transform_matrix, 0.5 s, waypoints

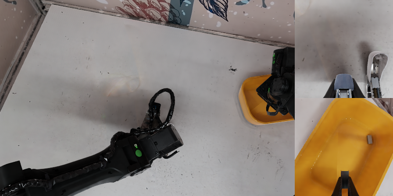R 489 -336 93, 30 -36 -88, -65 -75 9, 11. L 306 27 45, 49 -1 -87, -5 -100 -1, 25. Camera 157 5 760, 35 7 -93, 21 -98 0
right matrix: 0.697 -0.651 0.302 0.489 -0.547 -0.754 -0.362 -0.336 0.463 0.087 -0.882 0.093; gripper: 0.011
left matrix: 0.873 -0.047 0.486 0.306 -0.046 -0.999 -0.013 0.027 0.486 -0.011 -0.874 0.045; gripper: 0.025

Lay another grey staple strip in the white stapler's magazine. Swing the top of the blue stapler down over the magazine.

right matrix: 0.640 -0.663 0.388 0.490 -0.557 -0.748 -0.360 -0.323 0.529 0.015 -0.848 0.130; gripper: 0.004
left matrix: 0.579 -0.019 0.815 0.297 0.001 -1.000 -0.024 0.026 0.815 0.015 -0.579 0.054; gripper: 0.014
